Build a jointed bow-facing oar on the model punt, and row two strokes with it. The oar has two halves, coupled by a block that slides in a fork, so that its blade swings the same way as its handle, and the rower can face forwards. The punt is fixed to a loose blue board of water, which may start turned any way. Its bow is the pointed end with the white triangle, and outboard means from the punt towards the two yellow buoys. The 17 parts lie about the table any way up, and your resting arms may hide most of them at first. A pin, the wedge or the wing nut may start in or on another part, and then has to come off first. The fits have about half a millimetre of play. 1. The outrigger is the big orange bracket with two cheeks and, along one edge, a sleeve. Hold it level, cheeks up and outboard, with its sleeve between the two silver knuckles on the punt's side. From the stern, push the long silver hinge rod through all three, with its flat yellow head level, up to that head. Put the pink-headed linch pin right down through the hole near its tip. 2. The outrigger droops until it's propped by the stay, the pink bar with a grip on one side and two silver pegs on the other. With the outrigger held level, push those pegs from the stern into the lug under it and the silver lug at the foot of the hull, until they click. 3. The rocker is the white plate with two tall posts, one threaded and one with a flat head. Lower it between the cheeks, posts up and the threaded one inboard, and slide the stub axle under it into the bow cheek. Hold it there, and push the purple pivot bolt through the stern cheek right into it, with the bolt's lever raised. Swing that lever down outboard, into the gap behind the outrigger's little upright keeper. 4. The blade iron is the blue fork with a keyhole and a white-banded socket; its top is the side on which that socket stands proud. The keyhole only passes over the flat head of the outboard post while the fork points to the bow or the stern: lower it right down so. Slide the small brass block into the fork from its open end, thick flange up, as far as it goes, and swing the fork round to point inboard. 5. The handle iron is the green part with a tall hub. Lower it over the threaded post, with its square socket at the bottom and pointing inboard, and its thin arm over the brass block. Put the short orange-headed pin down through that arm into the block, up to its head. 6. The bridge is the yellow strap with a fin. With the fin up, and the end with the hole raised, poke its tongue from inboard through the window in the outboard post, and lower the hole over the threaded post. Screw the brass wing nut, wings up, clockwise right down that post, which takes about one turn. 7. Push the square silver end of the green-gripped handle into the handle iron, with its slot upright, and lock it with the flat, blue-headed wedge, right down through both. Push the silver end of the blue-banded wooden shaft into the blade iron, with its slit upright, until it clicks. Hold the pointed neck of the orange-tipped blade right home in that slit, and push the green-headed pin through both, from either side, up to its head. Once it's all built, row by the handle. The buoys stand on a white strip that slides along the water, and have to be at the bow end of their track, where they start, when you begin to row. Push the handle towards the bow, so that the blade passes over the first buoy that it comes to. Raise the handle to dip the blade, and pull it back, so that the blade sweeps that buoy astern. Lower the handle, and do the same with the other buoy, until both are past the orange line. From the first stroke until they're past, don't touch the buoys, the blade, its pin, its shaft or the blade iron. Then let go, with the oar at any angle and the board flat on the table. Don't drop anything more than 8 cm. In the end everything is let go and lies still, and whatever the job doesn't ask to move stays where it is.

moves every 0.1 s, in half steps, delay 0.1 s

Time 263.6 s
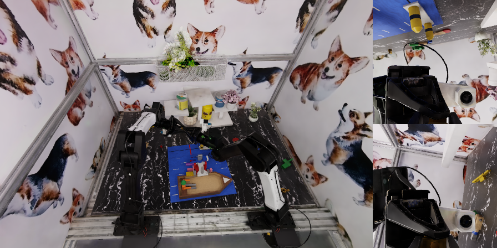C548 R493675397417495556506598517020 L496675395590544499509484598026

R508502502 L488498505
R506502501 L478492504
R504502500 L470488502
R503502499 L462484503
R504504500 L469492504
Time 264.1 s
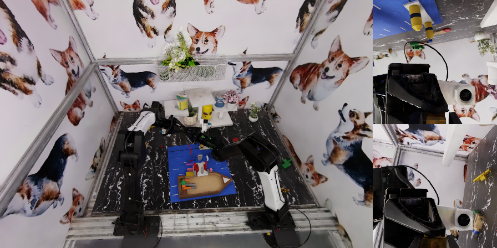C548 R493674396417495555505598518020 L494673395590544499508484598026

R504504500 L473496499
R504504500 L479500498
R503504499 L478500500
R503504499 L474502502
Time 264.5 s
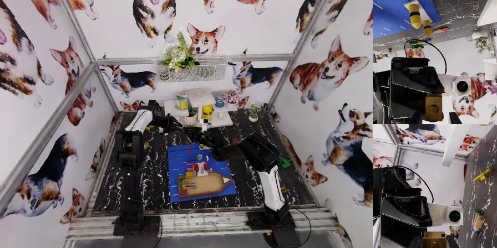C548 R493674396417495555505598518020 L491671395590544500508483598026

L474504502
R501504498 L475504500
L481506501
L487508500
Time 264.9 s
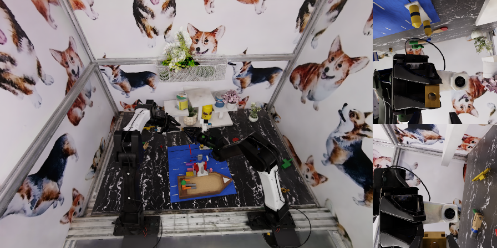C548 R493675396417495555506598517020 L488670395590544500508483598026

L491510500
L492510503
L492510503
L492510503
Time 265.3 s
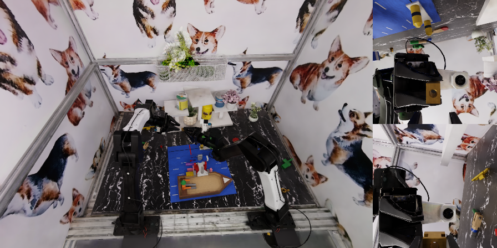C548 R494675396417495555506598517020 L488670395590544500509483598026

L492508503
L495504502
hold
hold
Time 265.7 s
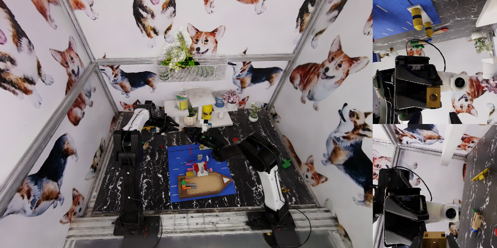C548 R494675396417495555506598517020 L487672395590544500508484598026

hold
L478494482499490506500
L457488462496482512500
L454484458498482512500
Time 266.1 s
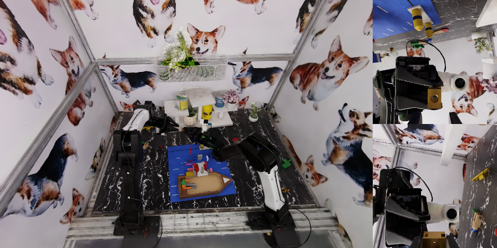C548 R494675396417495555506598517020 L485674393590544500506488599026

R500482500501500494490 L445468458505478516500
R500464500503500486490 L443470454506478519500
R500446500504500479490 L435486443500474522500
R499444502506500485490 L451492461500480518500
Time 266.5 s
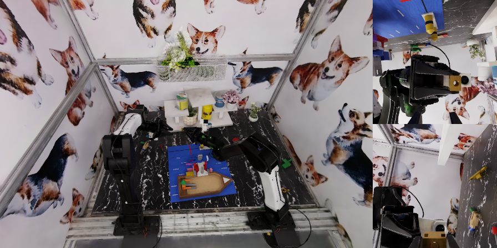C548 R494674396416500555510598516020 L476670385587549509496489599026

R491434500508498480490 L449496460499480520500
R486436497507498474490 L445500453496478521500
R481430492506496467490 L432504440495474522500
R488440496507498474490 L449498455497480519500
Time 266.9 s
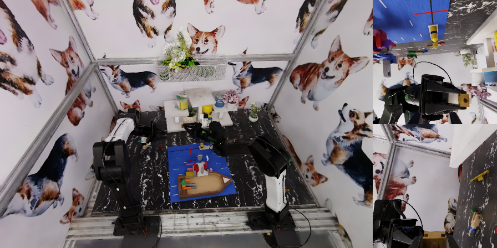C548 R493664396416506554519596519020 L467670378582555516487491599026

R474448482508496472490 L449496455497480519500
R460468472506496467490 L446502449494480520500
R449470464504494462490 L432508432489476521500
R463468472506496471490 L449502446492482519500
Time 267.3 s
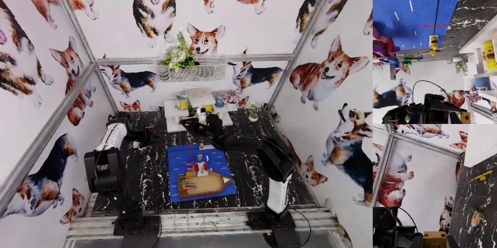C548 R487658393415515551530593523020 L458670372577560524477492597026

R466470471509498471490 L452502445491482518500
R464480470510498469490 L448508439488482519500
R451482465511498465490 L434512427485478519500
R461484471509496473490 L452508441491484518500
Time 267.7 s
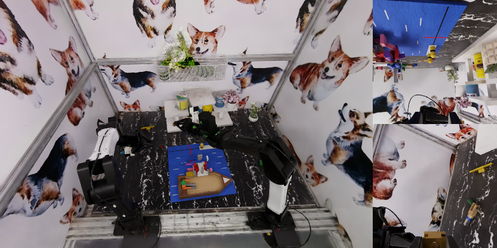C548 R480654387416523549540588527020 L449669366570565529467494594026

R463496472509496471490 L456508438489486517500
R464510474509496466490 L451510434486484518500
R450512470511496463490 L434512423484480518500
R460516477507496470490 L455510436487486516500
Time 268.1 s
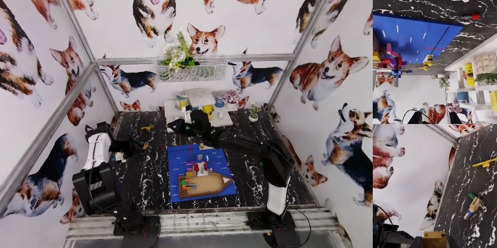C548 R473649382417529547547581534020 L440669358564570533457496590026

R458534473504494466490 L458510433486488518500
R458544476504494462490 L456512429483488516500
R450538471507492461490 L441512419482482518500
R463532476505494469490 L457510435484488514500
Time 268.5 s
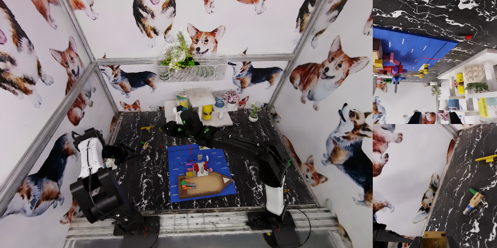C548 R465650377419537545555574539020 L431669351557574536448498586026

R460542468507490465490 L485510451487496511500
R456554468508490459490 L503510468491502509500
R458552476509490462490 L506508476494504508500
R461574471509486457490 L507508479495502506500
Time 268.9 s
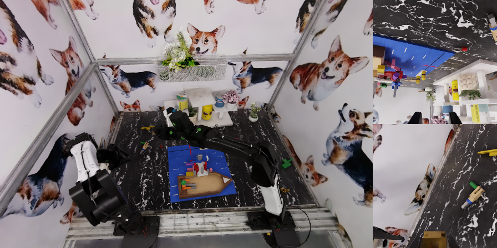C548 R457652372421545541561565546020 L428670348554576535446499584026

R472594472511484454490 L507508479495502506500
R482582484510488460490 L507506483495502504500
R490594488511484458490 L503502490
R495598493512480456490 L500502496
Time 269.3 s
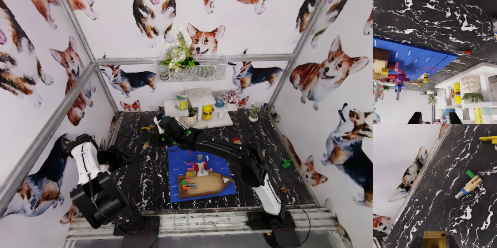C548 R453663368426557537567552553020 L429670345553578533447500585026

R497578496511484465490
R499588497511480463490
R503596495511476461490
R500578496510480467490
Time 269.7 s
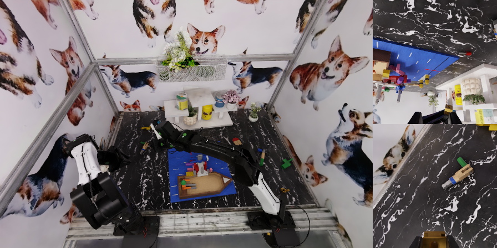C548 R452673368432565534568539562020 L429671345552579533447500585026

R503588495510476464490
R504594493510474460490
R503574495510478469490
R506586492508474463490
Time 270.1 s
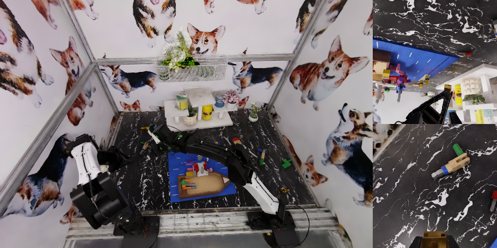C548 R452684368438573530566527570020 L429671345552579533447500585026

R509592491509472462490
R506580492508476468490
R510584489506476467490
R511576488505478469490
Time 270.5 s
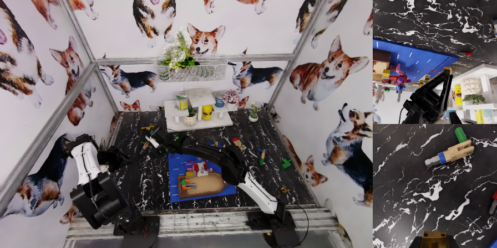C548 R452694368445579526560516578020 L429671345552579533447500585026

R506568492506478471490
R507564490505480473490
R510552489503484477490
R511548488500486478490
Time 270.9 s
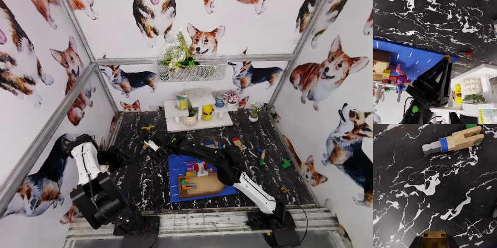C548 R451701368449582524554509584020 L429671345552579533447500585026

R511542488501488480490
R508542489500490482490
R512548486499490479490
R509550487499490479490
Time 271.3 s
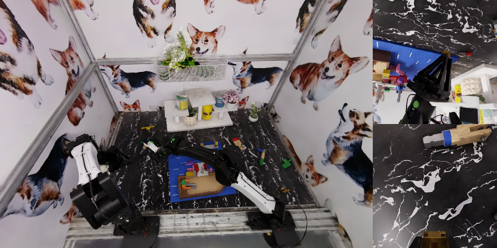C548 R451703368451584523551506586020 L429671345552579533447500585026

R511550488499490479490
R514546487499492481490
R516538486499494484490
R514532487498496486490
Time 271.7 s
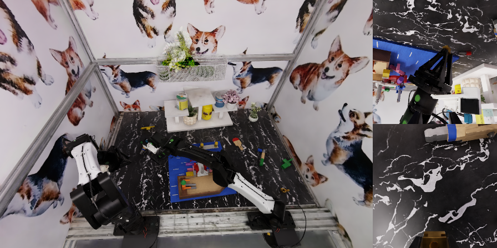C548 R451706368454586522548503588020 L429670345552579533447500585026

R513528489498496487490
R511524488498496490490
R508526489498496490490
R510526489498498490490
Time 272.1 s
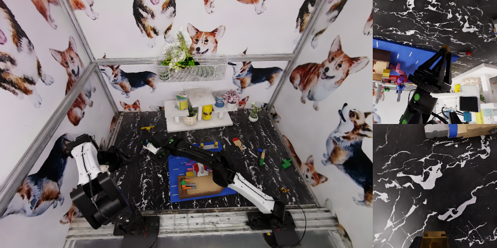C548 R452706368455586522547502588020 L429670345553578533447500585026

R509522491497498492490
R505514494
R503504499
R499496502
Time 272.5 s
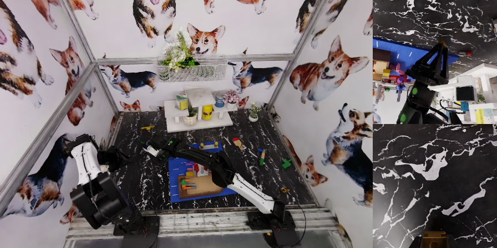C548 R453710366459589520546501589020 L429670345553578533447500585026

R498492504
R497492505
R498492504
R498492504
